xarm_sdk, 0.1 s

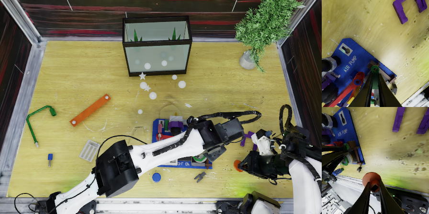R 137 -290 90, 10 41 -91, -20 -89 -42, 20. L 214 -185 59, 16 -21 -96, -79 -61 0, 11. Camera 4 -5 857, 42 -1 -91, 0 -100 1
right.set_servo_cartesian([137.2, -289.7, 89.8, -155.1, -0.5, -12.7])
right.set_gripper_position(185)
left.set_servo_cartesian([214.4, -184.8, 58.7, -179.9, -15.3, -52.4])
left.set_gripper_position(108)

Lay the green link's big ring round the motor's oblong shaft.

right.set_servo_cartesian([137.1, -289.7, 89.8, -155.0, -0.4, -12.7])
right.set_gripper_position(141)
left.set_servo_cartesian([215.5, -182.8, 55.0, -179.6, -15.1, -52.7])
left.set_gripper_position(40)
